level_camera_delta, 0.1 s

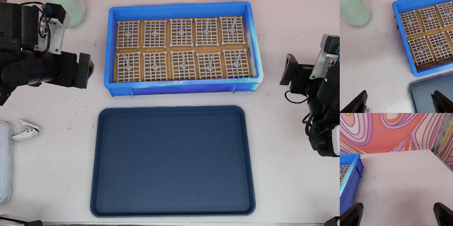R 319 622 416, 12 30 95, 99 3 -13, 96. L -234 551 367, 15 81 57, 97 0 -25, 95. Camera 725, -3 91 41, 100 3 0

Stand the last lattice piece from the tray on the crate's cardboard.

R500500500500500500500 L500500493498503500501
